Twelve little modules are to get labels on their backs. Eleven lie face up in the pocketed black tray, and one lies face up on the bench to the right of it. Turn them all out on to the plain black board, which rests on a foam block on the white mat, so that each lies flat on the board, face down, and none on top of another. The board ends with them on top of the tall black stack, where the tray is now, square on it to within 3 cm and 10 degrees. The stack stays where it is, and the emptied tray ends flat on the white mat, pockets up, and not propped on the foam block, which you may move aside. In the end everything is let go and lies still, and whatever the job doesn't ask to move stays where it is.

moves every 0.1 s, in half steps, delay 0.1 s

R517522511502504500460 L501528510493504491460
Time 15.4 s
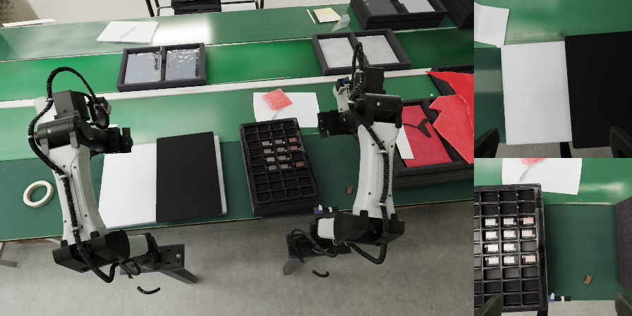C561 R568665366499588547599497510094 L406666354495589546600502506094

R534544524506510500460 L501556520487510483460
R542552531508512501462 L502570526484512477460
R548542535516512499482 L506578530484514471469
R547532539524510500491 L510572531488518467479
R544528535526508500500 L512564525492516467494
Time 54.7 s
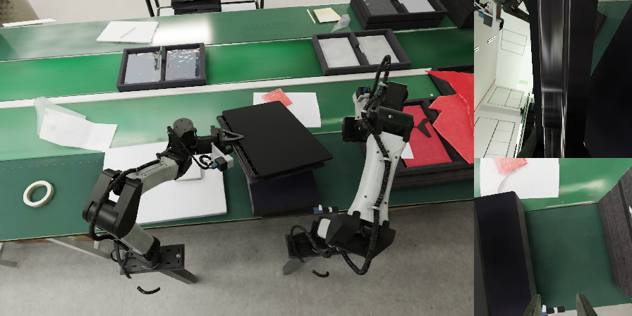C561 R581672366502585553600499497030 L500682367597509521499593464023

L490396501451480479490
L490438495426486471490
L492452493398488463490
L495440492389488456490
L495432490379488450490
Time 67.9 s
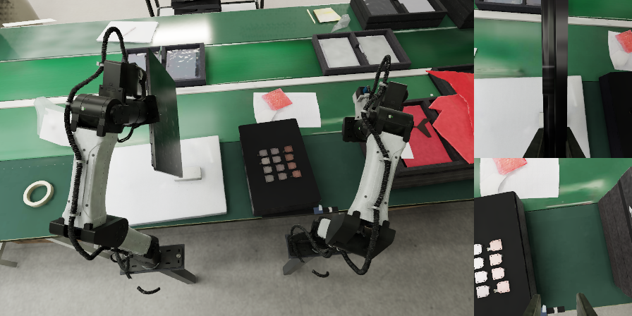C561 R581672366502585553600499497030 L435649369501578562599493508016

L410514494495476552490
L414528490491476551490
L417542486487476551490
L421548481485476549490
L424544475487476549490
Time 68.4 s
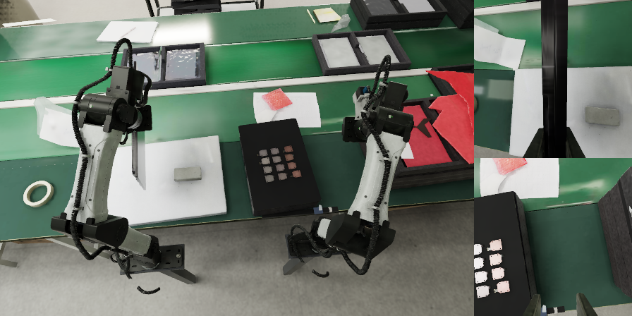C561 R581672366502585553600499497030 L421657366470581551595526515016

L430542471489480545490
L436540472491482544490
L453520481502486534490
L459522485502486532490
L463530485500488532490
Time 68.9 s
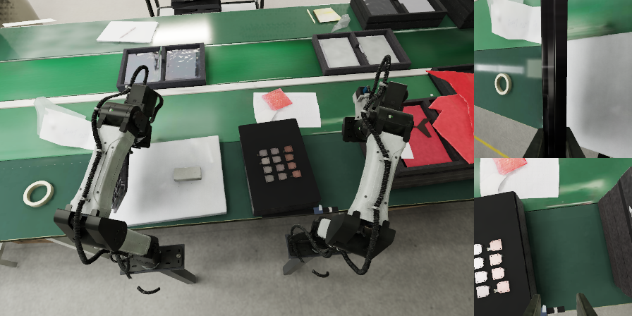C561 R581672366502585553600499497030 L411672360447579532585552512016

L467530484500488530490
L471540482496490530490
L475540484498490528490
L479542485496492528490
L485522491505492522490
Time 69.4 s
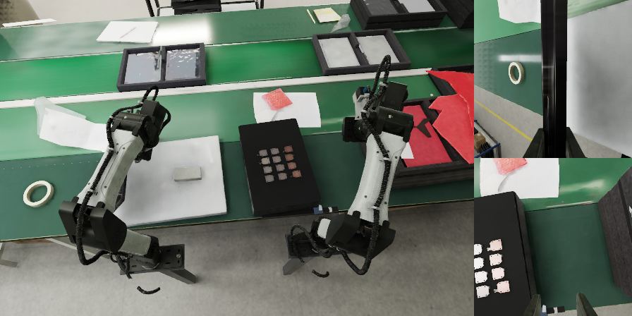C561 R581672366502585553600499497030 L406684355435574520576565505016

L492516501511492519490
L497518508515492517490
L499522508513492515490
L500522506513494515490
L499516508513494513490
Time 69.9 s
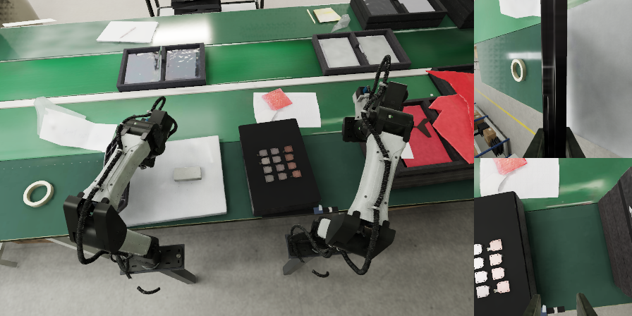C561 R581672366502585553600499497030 L406690354431570518571570504016

L499514508513494513490
L499510510513494513490
L497512508511494513490
L498514506509494513490
L498510506509494513490
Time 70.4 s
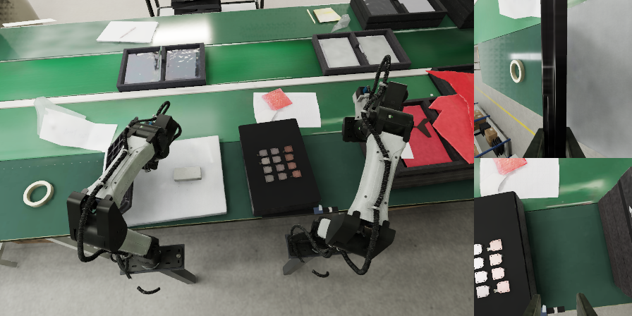C561 R581672366502585553600499497030 L407694355429568519570571504016

L496502506511494511490
L496498504511494511490
L496498504509494511490
L496496504509494511490
L494496502509494511490
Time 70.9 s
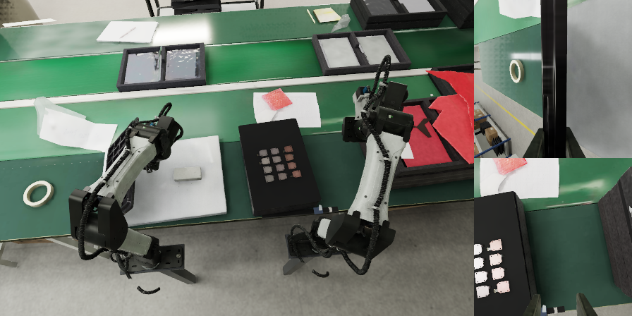C561 R581672366502585553600499497030 L407695355428567519569572505016

L494496502507496509490
L494496500506496506490
L498496502
hold
hold
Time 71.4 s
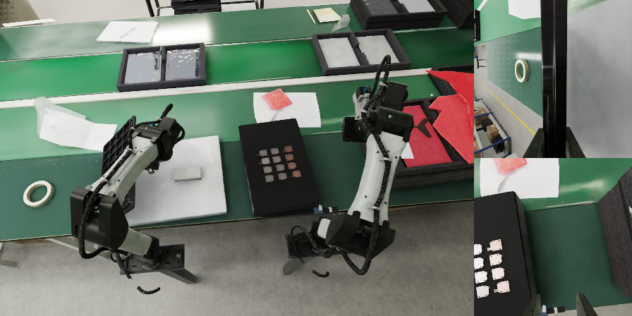C561 R581672366502585553600499497030 L407695355425563520566575510016

hold
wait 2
L510520501498502502490
L520540501498502506490
L530554504497500510490
L534556504499498512490
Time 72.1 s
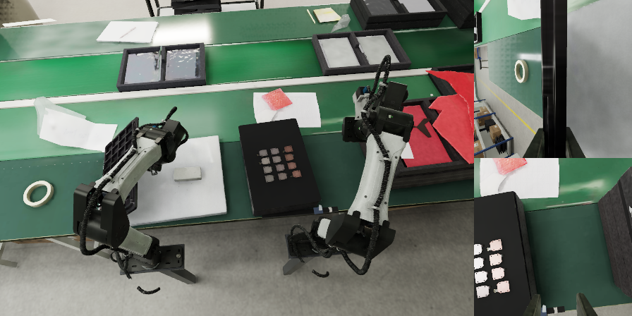C561 R581672366502585553600499497030 L409698355424562519564577508016

L534560506504496494515
L536574502506496472515
L538590503506496468525
L538598503504498474513
L538594503501498480507
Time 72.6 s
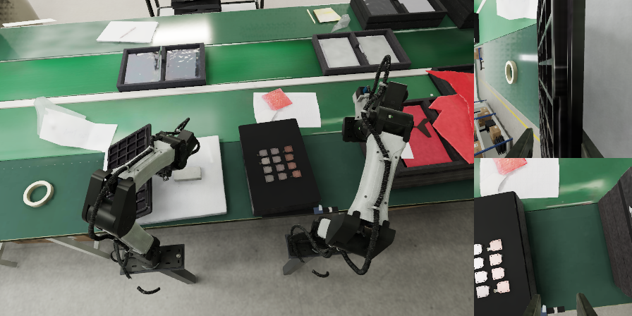C561 R581672366502585553600499497030 L414710356424561521564576509039

L532598502501498484508
L526598502503496484507
L530576502503496486507
L538550505503496486500
L548514507503496486500
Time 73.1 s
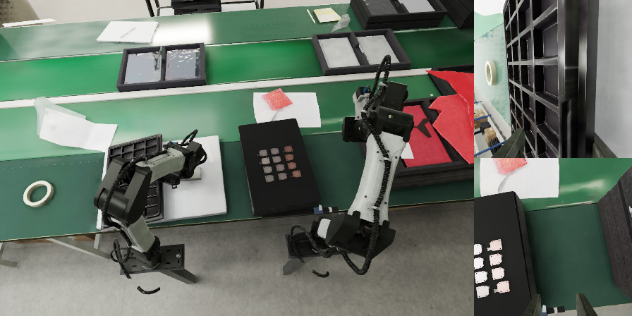C561 R581672366502585553600499497030 L418726356425563521565575508051

L552488505501496486500
L552444505501494488500
L546410497495494490500
L533388486500494494500
L522378475506494496500
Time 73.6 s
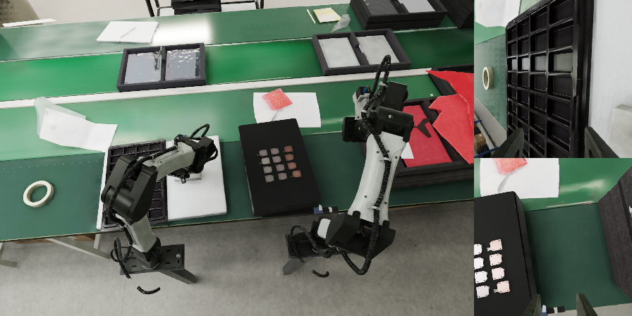C561 R581672366502585553600499497030 L428718362428564526568572513052

L506410468504494496500
L496438472500494498500
L489466477496494498500
L491478483496496498500
L495480488
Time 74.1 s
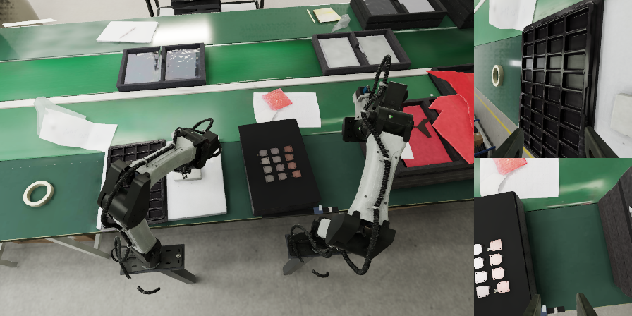C561 R581672366502585553600499497030 L430708360427563527568572516052

L497480490
L499480492
L500486494
L500494494
L500504496
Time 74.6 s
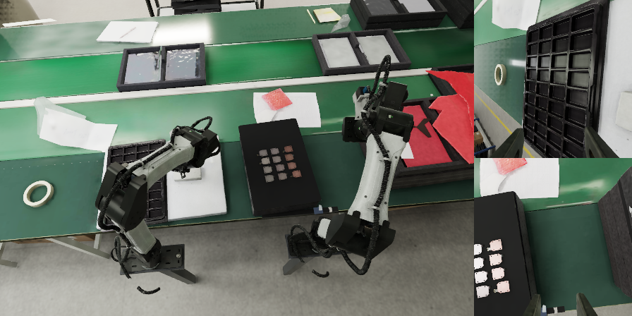C561 R581672366502585553600499497030 L430705359427563527568571516052

L502506496
L504506498
L502506500
L502504500
hold
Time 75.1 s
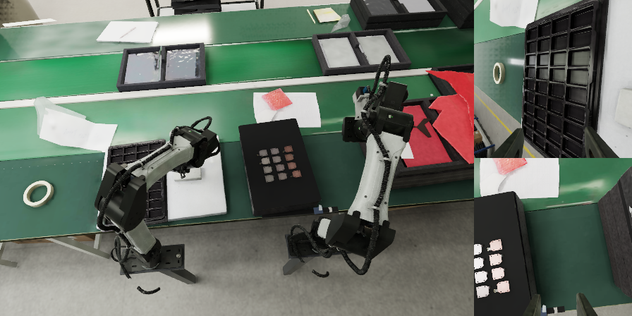C561 R581672366502585553600499497030 L430705358428564526569571516052

hold
hold
hold
hold
hold
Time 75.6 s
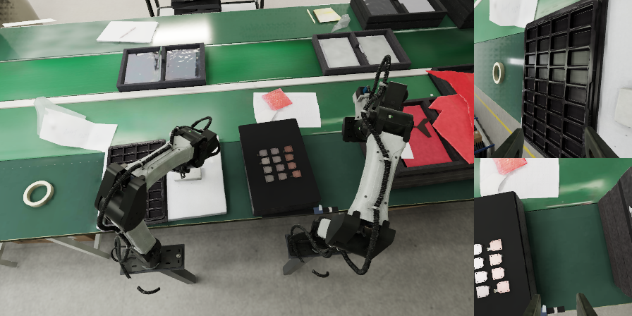C561 R581672366502585553600499497030 L430705358428565526569570516052

hold
hold
hold
hold
hold
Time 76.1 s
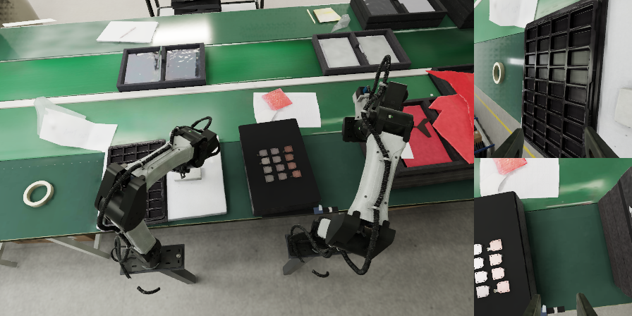C561 R581672366502585553600499497030 L430705358428565526569570516052

hold
hold
hold
hold
hold
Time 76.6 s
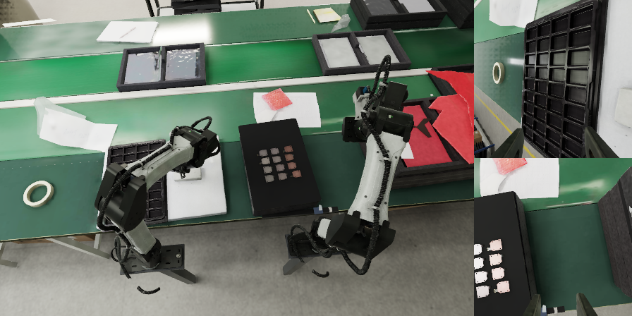C561 R581672366502585553600499497030 L430705358428565526569570516052

done
